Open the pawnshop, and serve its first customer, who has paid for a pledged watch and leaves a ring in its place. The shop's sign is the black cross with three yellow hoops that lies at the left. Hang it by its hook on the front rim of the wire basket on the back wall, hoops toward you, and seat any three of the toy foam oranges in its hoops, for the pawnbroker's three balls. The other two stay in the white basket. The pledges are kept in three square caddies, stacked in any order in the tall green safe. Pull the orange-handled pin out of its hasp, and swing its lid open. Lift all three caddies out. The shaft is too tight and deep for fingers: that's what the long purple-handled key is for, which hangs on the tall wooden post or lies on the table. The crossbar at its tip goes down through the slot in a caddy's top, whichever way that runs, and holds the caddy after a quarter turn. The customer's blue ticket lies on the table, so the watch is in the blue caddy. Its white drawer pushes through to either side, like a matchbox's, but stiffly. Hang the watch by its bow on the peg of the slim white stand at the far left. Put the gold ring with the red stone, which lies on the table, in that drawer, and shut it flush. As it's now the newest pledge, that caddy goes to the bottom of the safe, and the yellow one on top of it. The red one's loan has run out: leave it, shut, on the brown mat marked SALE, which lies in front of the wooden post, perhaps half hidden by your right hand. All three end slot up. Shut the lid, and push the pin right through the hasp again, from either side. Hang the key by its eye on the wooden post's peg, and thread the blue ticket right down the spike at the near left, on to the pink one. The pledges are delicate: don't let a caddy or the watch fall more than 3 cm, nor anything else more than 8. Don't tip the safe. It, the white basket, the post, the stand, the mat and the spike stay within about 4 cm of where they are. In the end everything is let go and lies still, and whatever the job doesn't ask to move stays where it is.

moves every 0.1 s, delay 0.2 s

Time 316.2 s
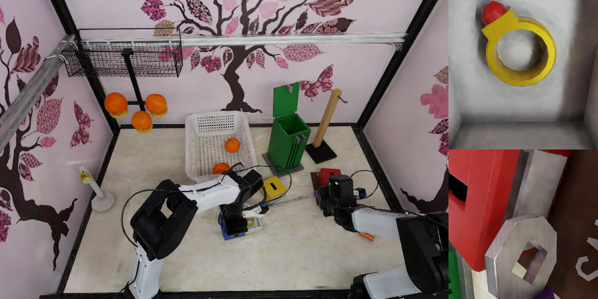C549 R587703379505569572522570432024 L505708348498600499526500403072

L500498501
L500498501
L500498500
L500498500
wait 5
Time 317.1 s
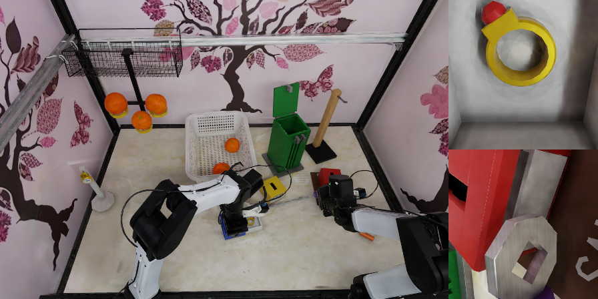C549 R587703379505569572522570432024 L505707348499600500526500403072

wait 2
R492501498
R485501496500502500490
R479501494
R480501493500504501490
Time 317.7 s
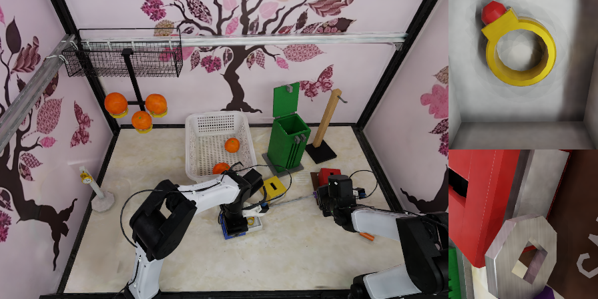C549 R584703378503569573524570433024 L505707348499600500526500403072

R484501493499506500490
R485501493499506500490
R483501493499505501490
R482500495500505501490 L502500501
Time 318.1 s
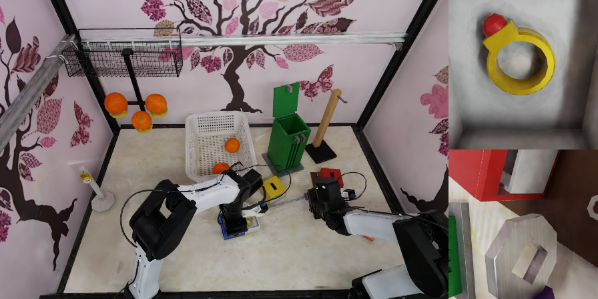C549 R576703376503569573524570433024 L504707348498600499526499403072

R481500495500504501490 L502500501
R479500496499504501490 L502500501
R481501497499503501490 L502500501
R483501498499503501490 L502500501
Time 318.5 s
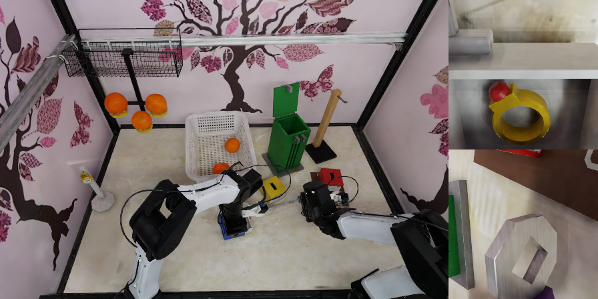C549 R570703373504568573524571433024 L504707348498600499526499403072

R486502499499503502490
R487502499499503502490
R490502500499503501490
R493501501
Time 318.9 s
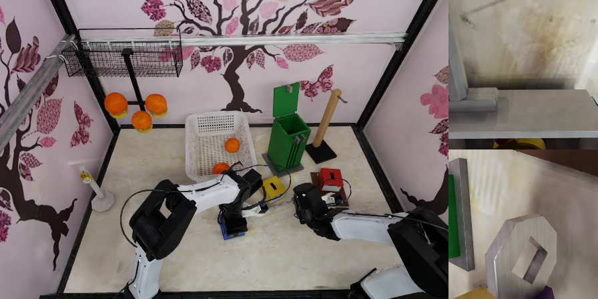C549 R565703372504568573524571433024 L505707348498600499526499403072

R494501502
R494501502
R502501505499500502490
R509500508
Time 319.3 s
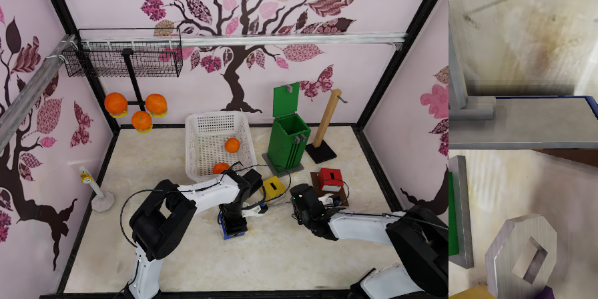C549 R565703372506568573523570433024 L504707348498600499526500403072

R510500508
R512500508
R511499506 L496501497
R513499505 L495501496498499503490
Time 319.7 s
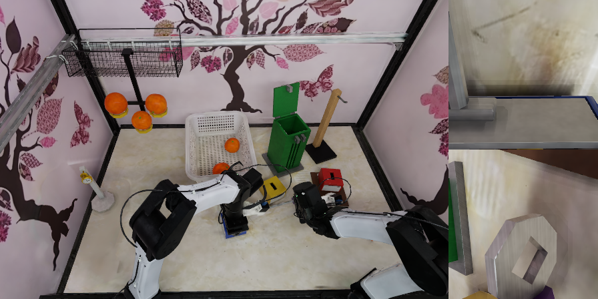C549 R567703373505569572522570432024 L506707350501600501526501403072

R513500503 L495501496498499503490
R512500502 L495501496498499503490
R512500502 L495502497
R512500503 L496502497
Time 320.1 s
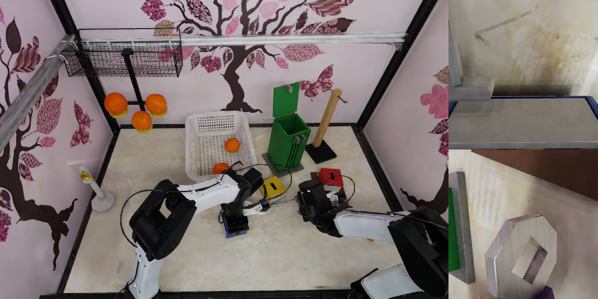C549 R570703374504569572523570432024 L506707349500600501526501403072

R510500503 L497502499
R507500502 L498502499
R505500501 L499502500
R505500501
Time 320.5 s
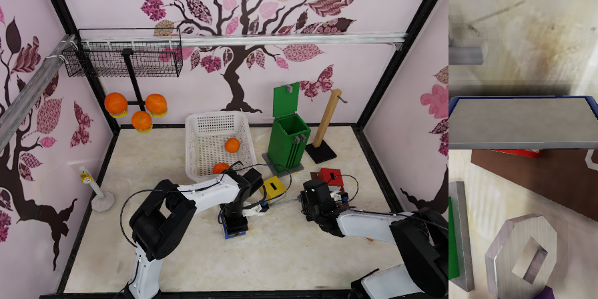C549 R572703375504569572523570432024 L505707349499600499526500403072

R505500501 L499502501
R505499501 L499502501
R504499501 L499502501
R503499501
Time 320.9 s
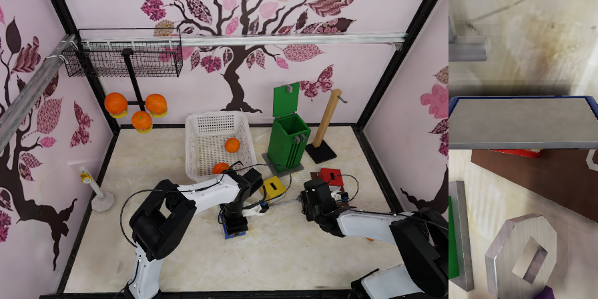C549 R572704375504569572523570432024 L505707349499600500526500403072

R502500501
hold
hold
hold
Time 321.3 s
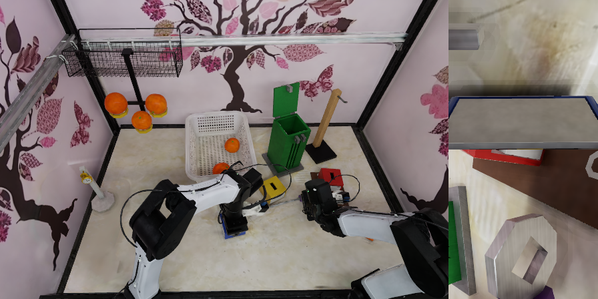C549 R573703375504569573522570432024 L505707349499600500526500404072

hold
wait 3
L500500500500494500490
L500500500500489499490
L500500500500482499490
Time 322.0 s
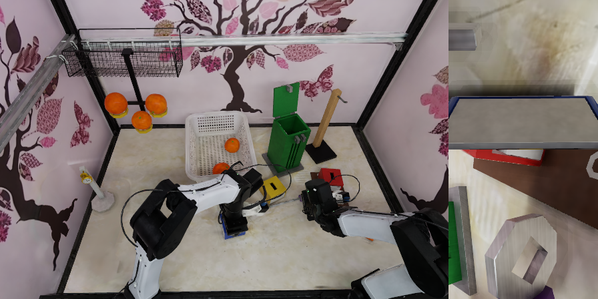C549 R573703375504569573522570432024 L505707349498600499527500404072

L500500500500477499490
L501500499500473499490
L501500499500472499490
L501500499499471499490
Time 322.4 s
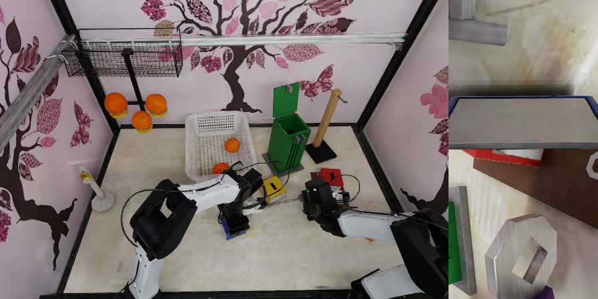C549 R573703375504569573522570432024 L505707349498600499545500411072

L500500500499471499490
R510493494498500499490 L500500500499470499490
R520486488497499499490 L500500500499470499490
R525473487500497497490 L501501500499475499490
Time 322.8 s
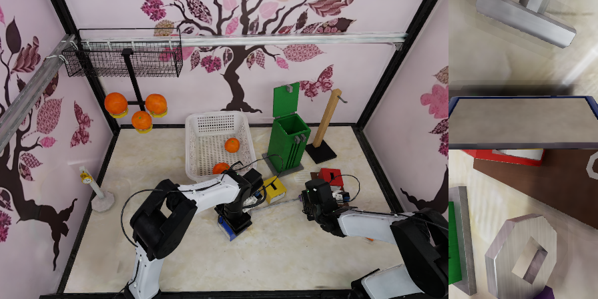C549 R573703375504569573522570432024 L505707349498600499567501426072

R523466488502494496490 L501502500500479499490
R514474489501492496490 L501502500500485499490
R503476496504489493490 L501506500500490499490
R493474504508486491490 L501509500500495499490
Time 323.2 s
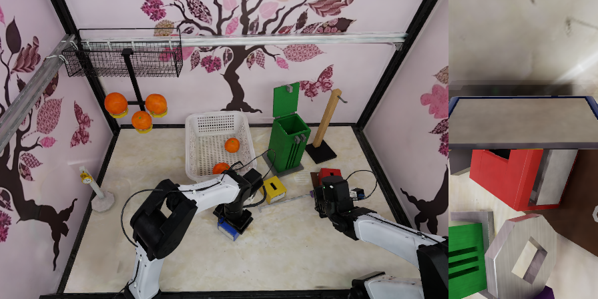C549 R583691373506564577523574437024 L505707349498600499581501442072

R490478506508488492490 L500509500499497499490
R485472512512487492490 L499508498
R481466516515485492490 L497507496
R476458519519483490490 L497506496498499500523
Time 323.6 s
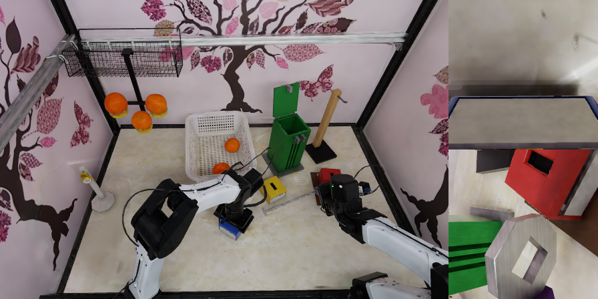C549 R583686374504559581535575444024 L506708350499600500584501445072

R473453520521481490490 L496506496498499500523
R470449517523480490490 L495492494498499501516
R469447515524480490490 L493478492497500502500
R468448511523482491490 L493463492497499501500
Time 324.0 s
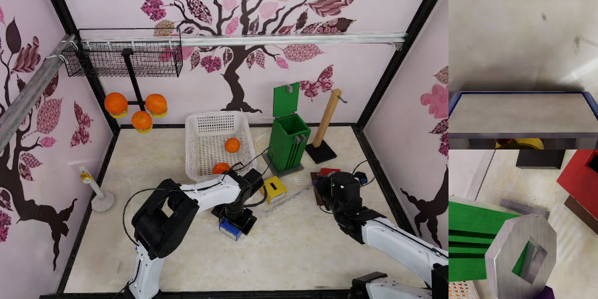C549 R578679378497547588551577461024 L506708350499600500584501446093

R469452507521483492490 L494452494
R471456505519485492490 L492447493499498499500
R470454503520484492490 L490444495502492495492
R466450502522482491490 L488444497504487492492
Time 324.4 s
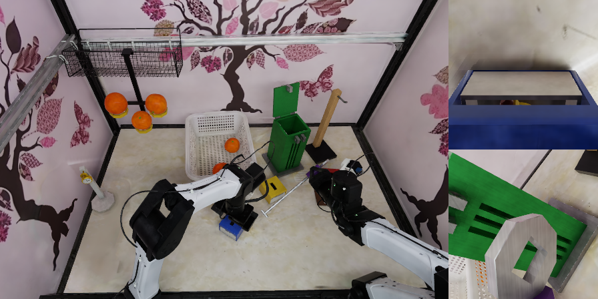C549 R571670381487533593563576482024 L507697350499600500584500446093

R464447500524481491490 L485448499507482489484
R462445498525480491490 L486451501508480487484
R461445493525480490490 L486457501508479486484
R460445489526480490490 L485462499507478486489
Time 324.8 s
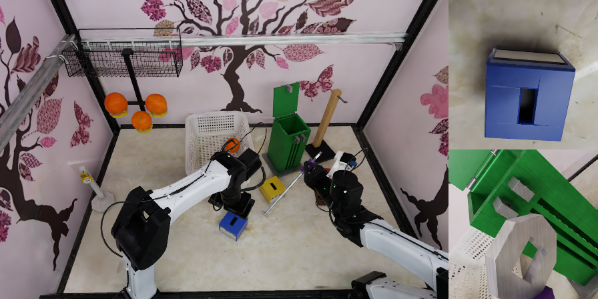C549 R564662381476521595572569503024 L504681351509599508591496458073

R459446485526480490490 L483467497506478486492
R460446483526480491490 L484468497507478485500
R460448481526480491490 L485468498508479484500
R461449479526480491490 L485468499508479483500
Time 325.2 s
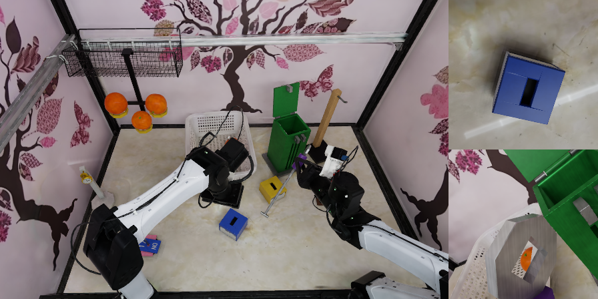C549 R554653378461508592577558528024 L499668351519596520596486477061

R461451476526479491490 L485468499508479482500
R462452473526479491490 L485469498508480482500
R463454469526479491490 L485469497508480481500
R463456465527479492490 L485469496507481481500
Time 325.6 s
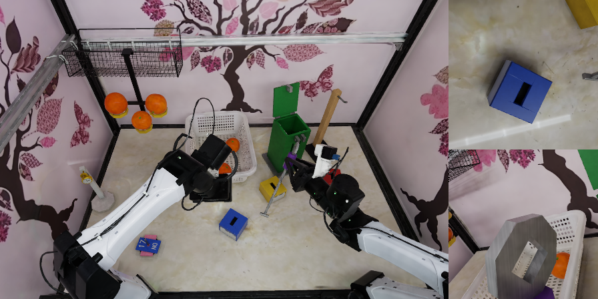C549 R545647373446498584576542550024 L494657350528590533596472495061

R464458463527480492490 L484469496507481480500
R465462462526480492490 L484470495507482479500
R467466463524479492490 L484472493507482479500
R467468464523478493490 L484472492508483479500
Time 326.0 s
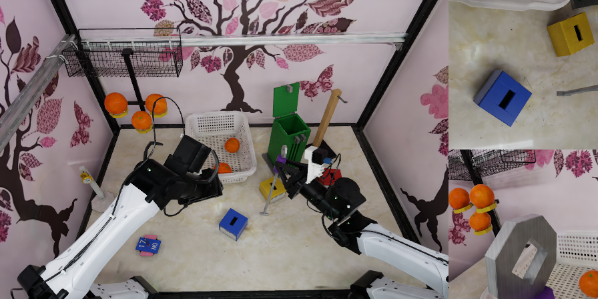C549 R535641365431490572569522569024 L488646348536581546589455510061

R468470468519476497490 L485472492508483478500
R467471471516473500490 L484472492508484477500
R467477476511471502490 L484473491508484477500
R467481478508469502490 L484474490508485477500
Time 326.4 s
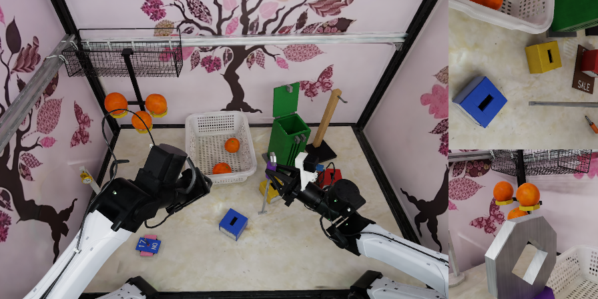C549 R527638358418486555555506584024 L482637343543569558575437520061

R469482478507468503490 L485475489507486477500
R471481480506468504490 L484475490507486476500
R473482480504468504490 L485477491507487478500
R473484479503468504490 L486480492507489480500
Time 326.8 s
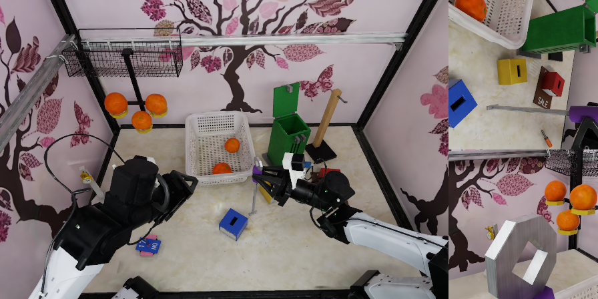C549 R518638355406485530530503595024 L475628337547554570555420525061

R474485479503468503490 L492486497506493487500
R474487479503468503490 L496491502505495492500
R478493480503472503490 L501496505504498496500
R483500481503476503490 L501498506504499497500
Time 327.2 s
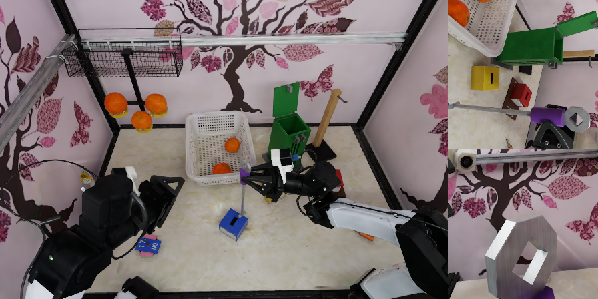C549 R509637352402483502502502600024 L471624334548545575541413527061

R489500482503482502490 L501497506504499498500
R492500484503488502490 L502496505504499498500
R495498487503492502490 L501495503504500498500
R496501490502494502490 L500496502503499499500
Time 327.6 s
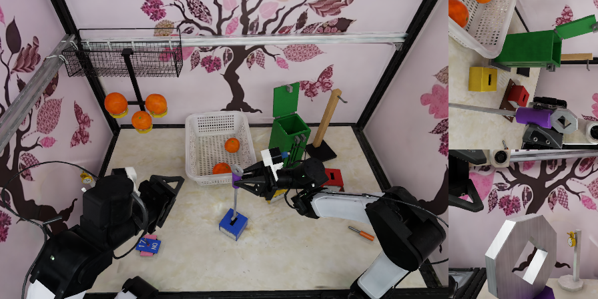C549 R506640350403482486486500599024 L471624335547545576540412527061

R495506493500495500490 L500497501
R495509494498496499490
R495509495498496499490
R495511495497496499490
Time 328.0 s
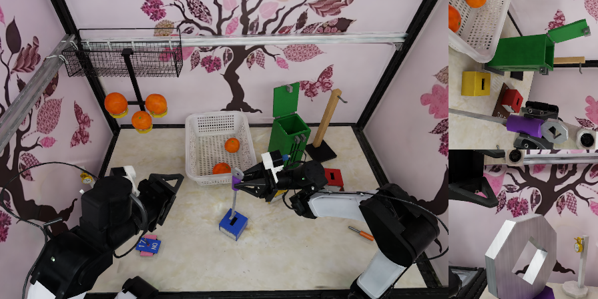C549 R506640349403480483484496599024 L471623335547542578538411525061

R495512495497497499490
R496509494496497498490
R496506494496497499490
R496504495497497499490
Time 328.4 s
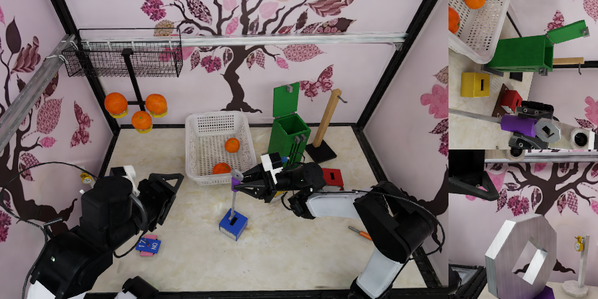C549 R506643349404480483483495598024 L471623335547541578538411524061

R496504495497497499490
R495505495496497498490
R496504496496497498490
R497503498497498498490
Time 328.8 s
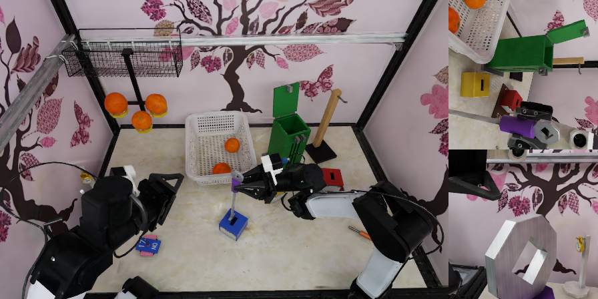C549 R505643348404479482482496598024 L471623335547541578538411524061

R499503500
R499502500
hold
hold
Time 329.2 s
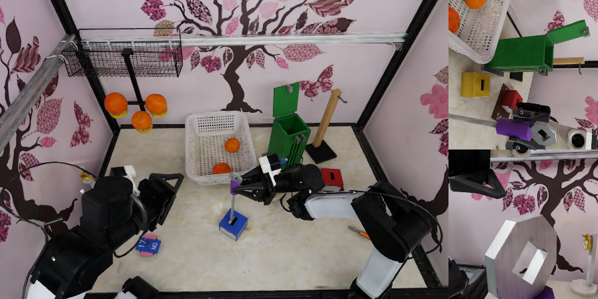C549 R505643348404480480481498598024 L471623335547542578538411525061

hold
hold
hold
hold
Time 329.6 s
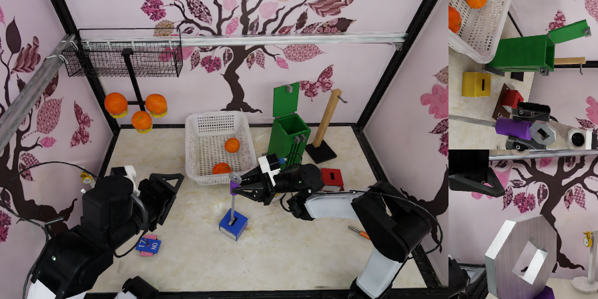C549 R504644348404481481480499598024 L471623335547542578538411525061

hold
R502499503
R504499505
R505499507
R504498507
R504496507
R503494506502502502490
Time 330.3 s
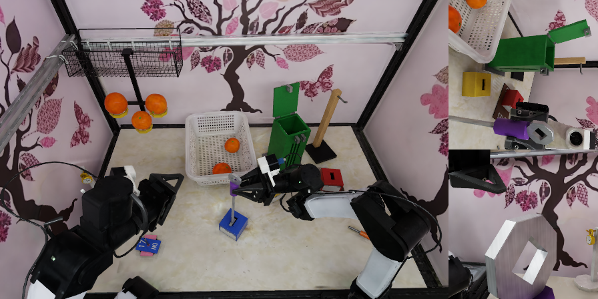C549 R505645348404482479479501598024 L471623335547542578538411525061

R503493505502502502490
R503493506502502502490
R503494505502502502490
R502495504502501502490
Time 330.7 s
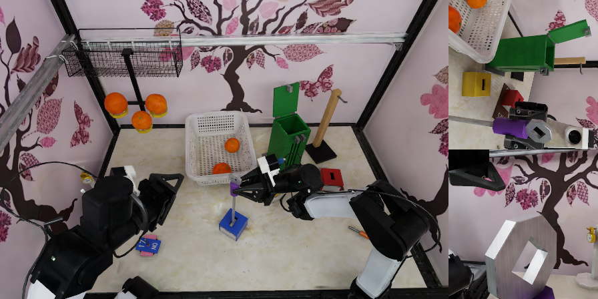C549 R505645348404482480479501598024 L471623335547542578538411525061

R501497502
hold
hold
hold
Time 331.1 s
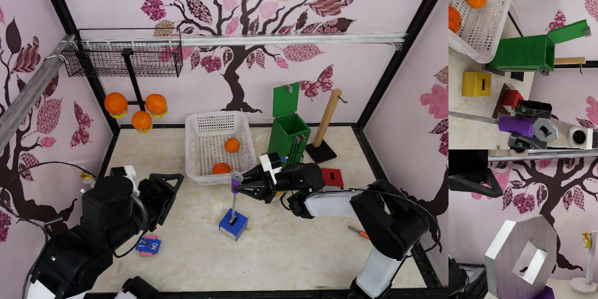C549 R505643349404480480480498598024 L471623335547542578538411525061

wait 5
R499504501499500499490
R498508502498500498490
R498509503498500498490
R497510503497500498490
R497510503497500498490
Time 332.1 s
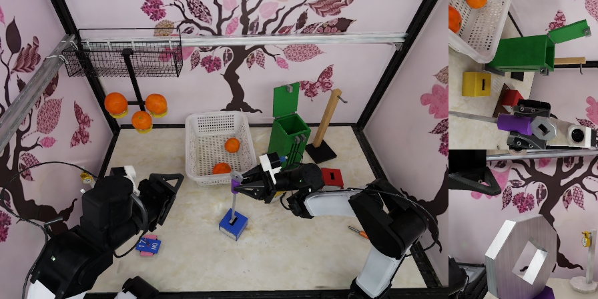C549 R505645350404481480480500598024 L471623335547542578538411525061

R498510503497500498490
R498510503498500498490
R498508502
R499505501
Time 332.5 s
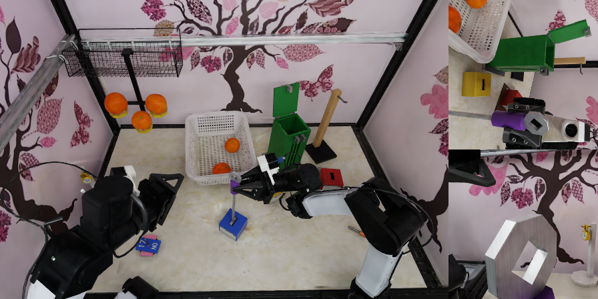C549 R505648351404482481480502598024 L471623335547542578538411525061

R499503500
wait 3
R499502500500506500490
R498502501501512500490
R500502500501519500490
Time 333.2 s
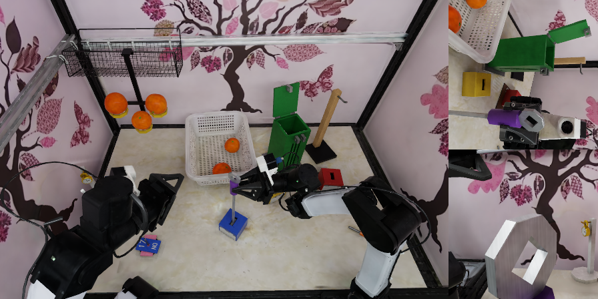C549 R504649351403482482481503598024 L471623335547542578538411525061

R501499497503523501490
R501499497503526500490
R501500500503528500490
R503500503502530500490
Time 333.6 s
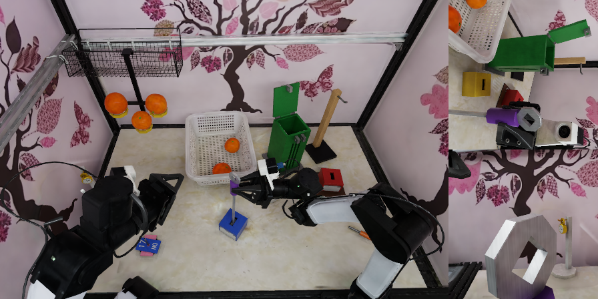C549 R504650351402482500500503600024 L471623335547542578538411525061

R504500505502531500490
R505499506501531500490
R506499506501531500490
R508499506501531500490
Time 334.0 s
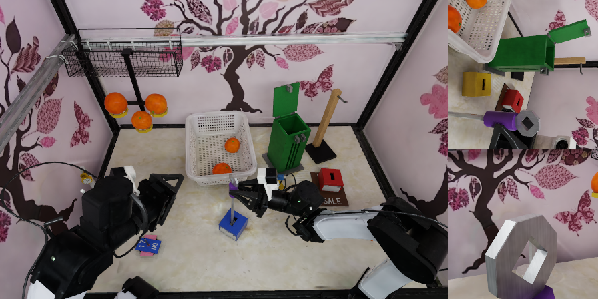C549 R504650350405482526526502597024 L471623335547542578538411525061

R509499506501531500490
R511498506501531500490
R512498505501532500490
R513498505501532500490
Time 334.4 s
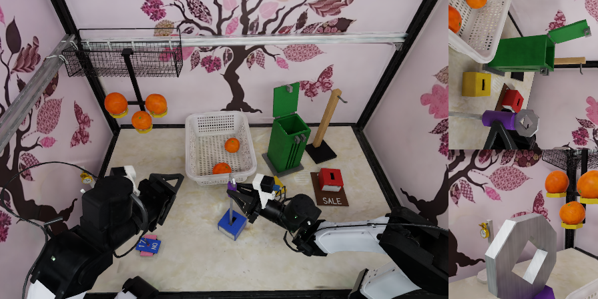C549 R503650350415483550551502586024 L471623335547542578538411525061

R514498504501532500490
R514498505500531500490
R512497506500531500490
R511498505500531500490
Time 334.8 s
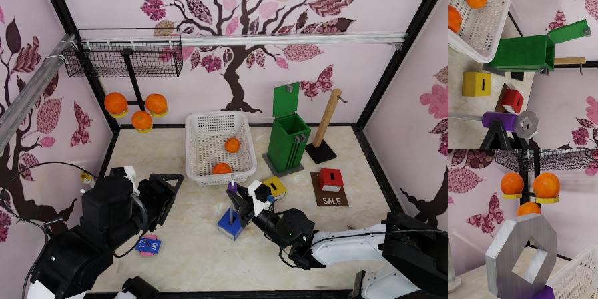C549 R504650350432483572573502569024 L471623335547542578538411525061

R511497504501531500490
R511497503501531500490
R511497502501530500490
R509498500500527500490
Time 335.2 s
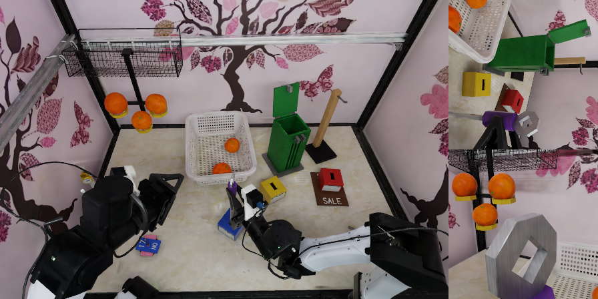C549 R504650351455483588589501546024 L471623335547542578538411525061

R507499499500523500490
R506498498500515500490
R506498498500508500490
R505498497500504500490
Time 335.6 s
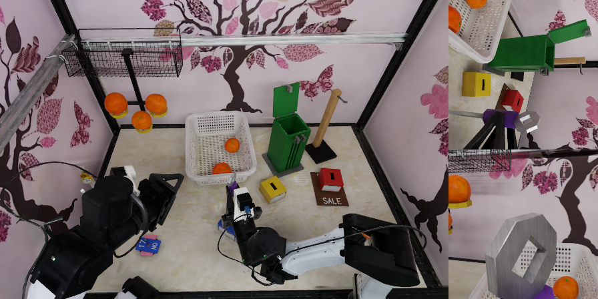C549 R504650351478483596597501523024 L471623335547542578538411525061

R502498496
R500498496
R499498496
R498499496
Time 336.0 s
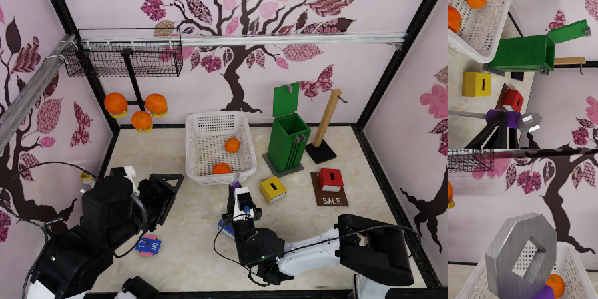C549 R506650351482484597598502518024 L471623335547542578538411525061

R498499497
R499499498
hold
hold
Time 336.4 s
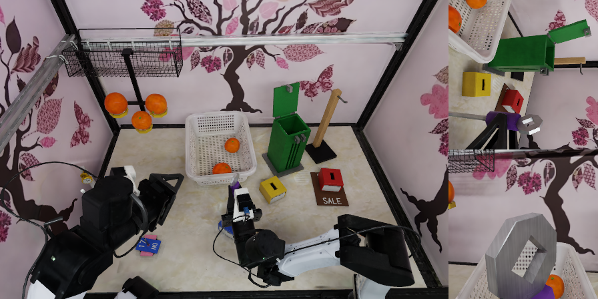C549 R506649351482484597598501519024 L471623335547542578538411525061

hold
R500497499
R502494499501499502490
R503490499501499503490
R505486498502499504490
R506483498502499505490
R508478498502499506490
R507480498502499506490
R506484498501499505490
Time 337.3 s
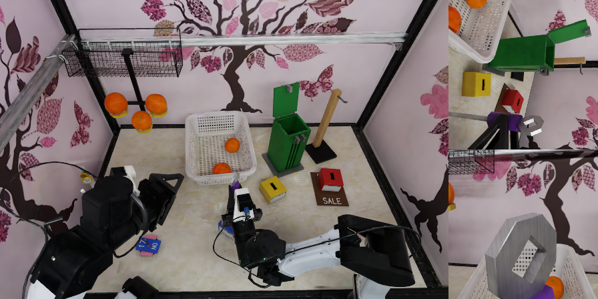C549 R506648350482483597598502519024 L471623335547542578538411525061

R505486498501499505490
R505486498501499505490
R505486498501499505490
R505486499501499505490
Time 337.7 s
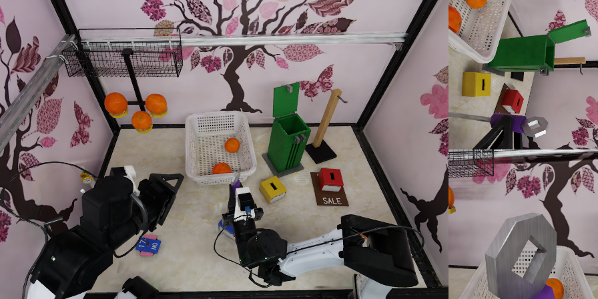C549 R506647350482483597598502519024 L471623335547542578538411525061

R505487499501499505490
R503492499501499504490
R501498500
hold
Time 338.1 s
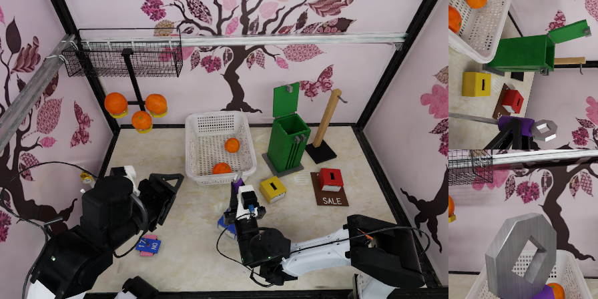C549 R508643350483481597598505519024 L471623335547542578538411525061

hold
hold
hold
hold
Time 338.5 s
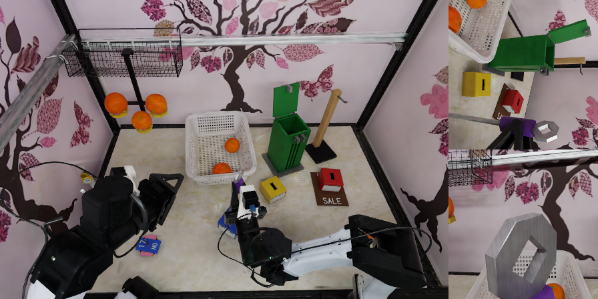C549 R508644350482481597598505519024 L471623335547542578538411525061

hold
hold
hold
hold
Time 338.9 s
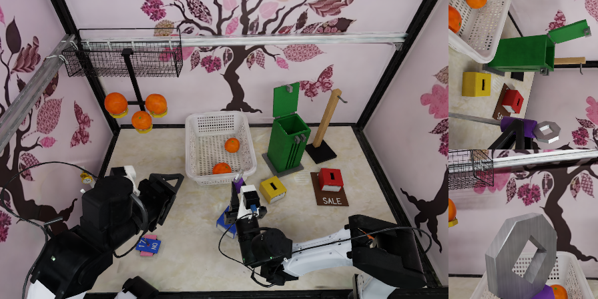C549 R508643350482481596598507520024 L471623335547542578538411525061

R499502500
R496490501499500496490
R492478502498500493490
R493456507498502492490
R497434512499504494490
R510427523499507497490
